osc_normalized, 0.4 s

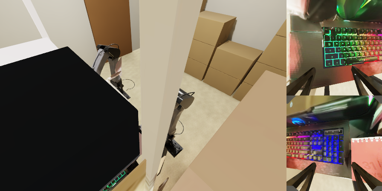R 335 -140 430, 47 24 -85, 5 -97 -25, 92. L 313 259 419, 45 -15 -88, 0 -99 17, 89. Camera 362 493 1162, -44 -55 -71, -78 63 0

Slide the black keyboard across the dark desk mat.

[0.021, 0.047, -0.050, 0.003, 0.028, -0.001, -1.00, 0.046, 0.043, -0.024, -0.032, -0.004, 0.053, -0.94]
